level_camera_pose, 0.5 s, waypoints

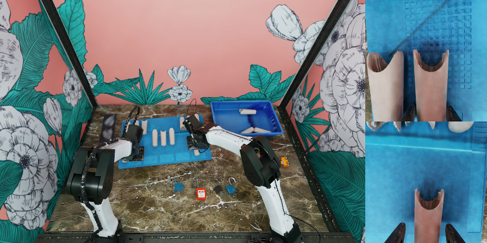R 74 858 553, -6 92 39, 99 1 14, 44. L -230 872 496, -15 92 35, 99 12 9, 34. Camera 891, 1 77 64, 100 -1 0
R518715388494592539599501514044 L442718374485592535599512509034

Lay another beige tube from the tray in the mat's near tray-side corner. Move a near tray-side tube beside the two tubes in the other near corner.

R519697391492590543600508502044 L445703377487588545599509511034
